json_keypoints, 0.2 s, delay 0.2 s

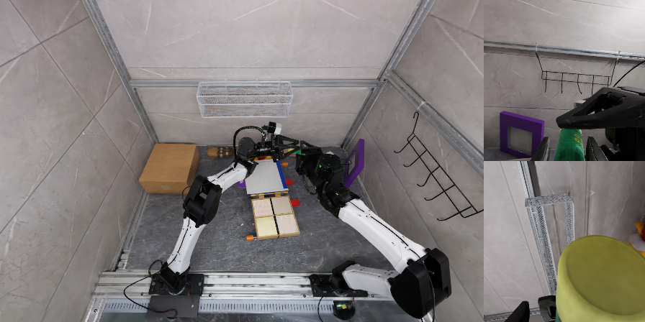R 401 -165 346, 98 19 -10, -11 8 -99, 54. L 409 -144 358, -8 -96 28, -99 11 8, 29. Camera -122 54 892, 65 1 -76, 1 -100 0
{"right": {"points": [284.0, -187.9, 357.8, 405.5, -168.3, 382.5, 397.1, -162.2, 309.6]}, "left": {"points": [418.8, -28.8, 323.7, 384.7, -140.9, 359.6, 433.6, -146.2, 355.5]}}

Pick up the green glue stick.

{"right": {"points": [288.6, -234.9, 364.0, 399.6, -188.1, 399.4, 395.5, -181.2, 325.8]}, "left": {"points": [417.7, -25.5, 329.5, 398.4, -138.7, 365.6, 418.2, -140.8, 364.3]}}
